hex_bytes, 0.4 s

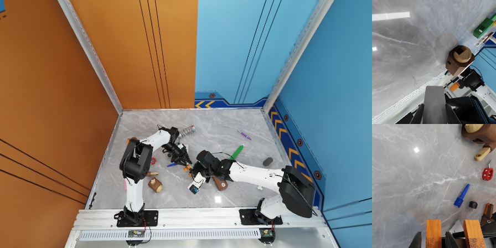R 26 812 308, -57 80 19, -69 -59 42, 28. L 2 812 365, 68 59 -42, 72 -63 29, 24. Camera 892, -1 78 63, 100 2 0

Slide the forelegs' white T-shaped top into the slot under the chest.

7F47F37708157FF806B298C87BE6D672B96391DFFF
